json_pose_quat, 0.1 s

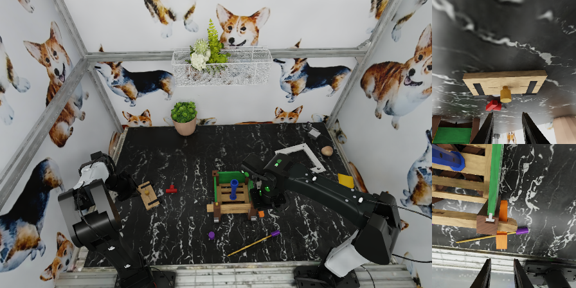R 195 -104 159, 3 0 -100, 13 -99 0, 26. L 322 382 74, 22 -34 -91, 88 48 3, 32. Camera -130 61 891, 64 -1 -76, -3 -100 -1
{"right": {"position": [0.195, -0.104, 0.159], "rotation": [0.001, 0.998, 0.067, 0.014], "gripper": 0.026}, "left": {"position": [0.322, 0.382, 0.074], "rotation": [0.188, 0.500, 0.840, -0.093], "gripper": 0.032}}

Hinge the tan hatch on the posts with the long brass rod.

{"right": {"rotation": [0.002, 0.998, 0.066, 0.013], "gripper": 0.025}, "left": {"position": [0.325, 0.377, 0.079], "rotation": [0.220, 0.489, 0.835, -0.124]}}
